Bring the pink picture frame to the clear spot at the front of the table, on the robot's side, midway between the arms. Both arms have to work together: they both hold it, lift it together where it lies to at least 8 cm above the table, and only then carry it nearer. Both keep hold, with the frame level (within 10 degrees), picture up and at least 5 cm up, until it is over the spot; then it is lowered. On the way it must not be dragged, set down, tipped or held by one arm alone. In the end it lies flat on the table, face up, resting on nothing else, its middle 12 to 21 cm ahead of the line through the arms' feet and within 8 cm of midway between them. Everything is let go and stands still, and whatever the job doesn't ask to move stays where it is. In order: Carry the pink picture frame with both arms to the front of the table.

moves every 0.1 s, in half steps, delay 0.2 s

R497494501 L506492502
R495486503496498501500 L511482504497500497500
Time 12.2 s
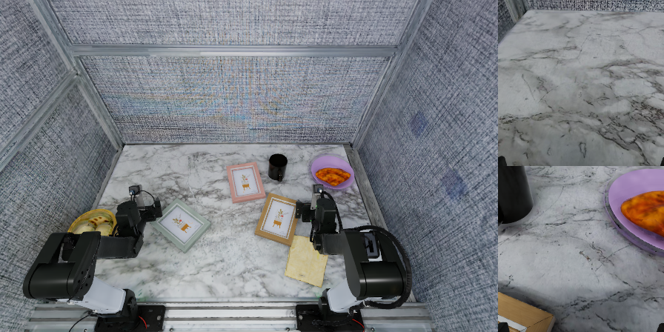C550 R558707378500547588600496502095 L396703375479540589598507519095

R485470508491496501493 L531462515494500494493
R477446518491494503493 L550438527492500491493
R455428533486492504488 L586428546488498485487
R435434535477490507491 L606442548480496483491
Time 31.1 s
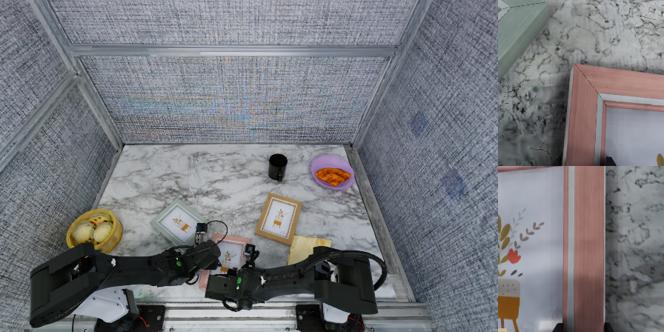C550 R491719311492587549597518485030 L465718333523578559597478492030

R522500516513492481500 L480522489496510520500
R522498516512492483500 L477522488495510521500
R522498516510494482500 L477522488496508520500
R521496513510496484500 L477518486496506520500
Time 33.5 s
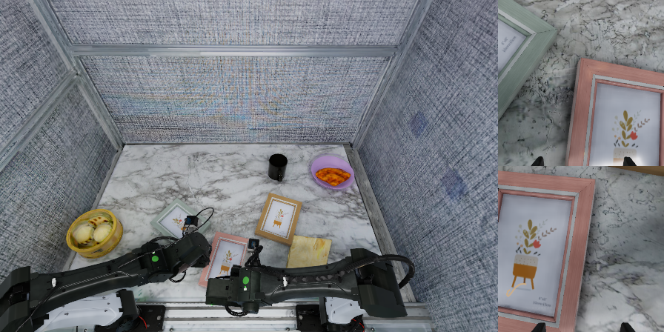C550 R497697308495584553599512491049 L460698328524580555597478489048

R499500496 L494494504
R499504496 L497498503
R499504497
hold
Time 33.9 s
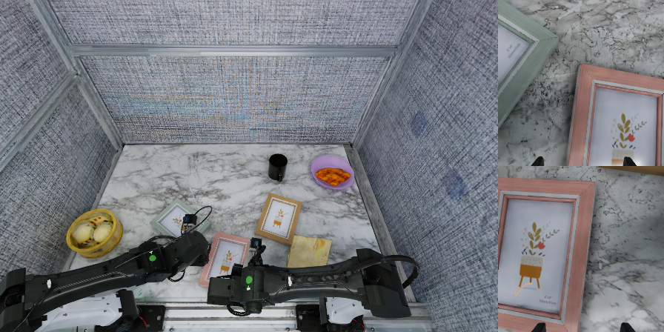C550 R497696308494584553598515489049 L460696328524579557597478490048

hold
hold
hold
hold
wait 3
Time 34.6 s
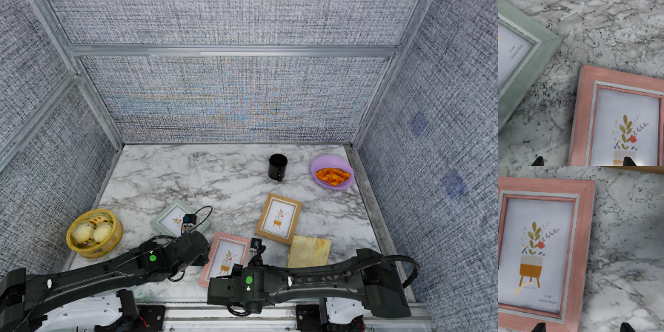C550 R497696308493585553598515489049 L460696328523579557597479490048

hold
hold
hold
hold
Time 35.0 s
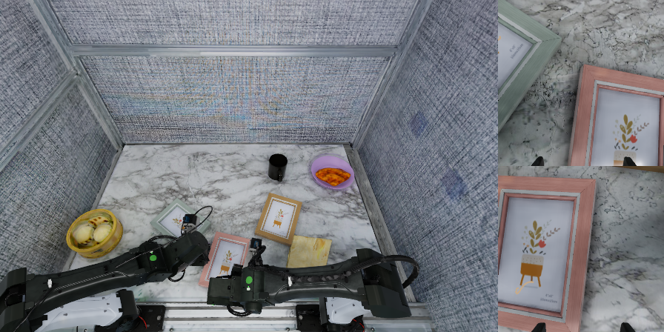C550 R496696307493585553598515489049 L460696328523579557597479490048

hold
hold
hold
hold
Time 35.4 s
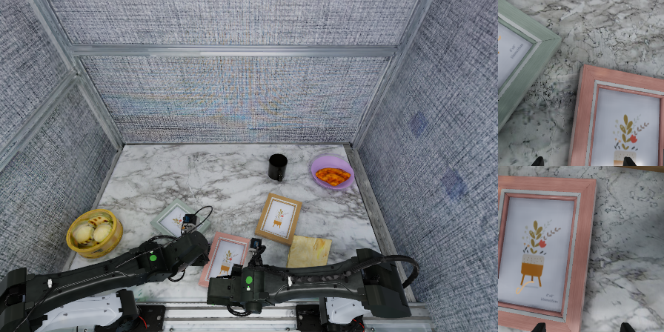C550 R496696307493585553598515489049 L460696328523579557597479490048

hold
hold
hold
hold
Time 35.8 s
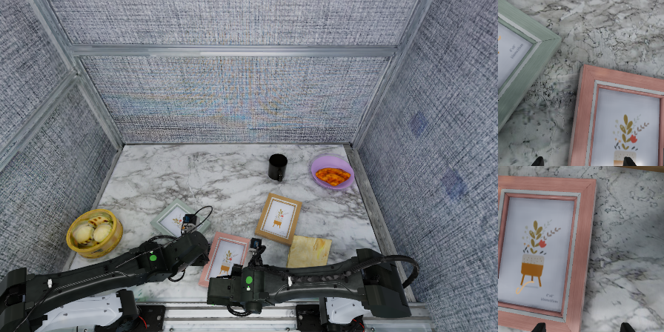C550 R496696307493585553598515489049 L460696328523579557597479490048

done
